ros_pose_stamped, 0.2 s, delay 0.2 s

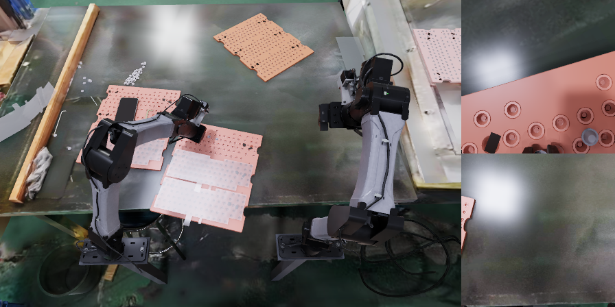R 273 -358 307, 47 -1 -88, -1 -100 0, 92. L 433 57 29, 45 -27 -85, -51 -86 0, 11. Camera -194 -45 932, 51 -2 -86, -2 -100 1
right_pose: {position: {x: 0.2733, y: -0.3578, z: 0.3066}, orientation: {x: 0.971, y: -0.006, z: 0.240, w: 0.003}}
right_gripper: {position: 0.0920}
left_pose: {position: {x: 0.4326, y: 0.0568, z: 0.0287}, orientation: {x: 0.928, y: -0.257, z: 0.261, w: 0.071}}
left_gripper: {position: 0.0109}

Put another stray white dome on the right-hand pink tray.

right_pose: {position: {x: 0.2733, y: -0.3575, z: 0.3068}, orientation: {x: 0.971, y: -0.006, z: 0.240, w: 0.002}}
left_pose: {position: {x: 0.4323, y: 0.0553, z: 0.0275}, orientation: {x: 0.929, y: -0.251, z: 0.264, w: 0.069}}
left_gripper: {position: 0.0071}
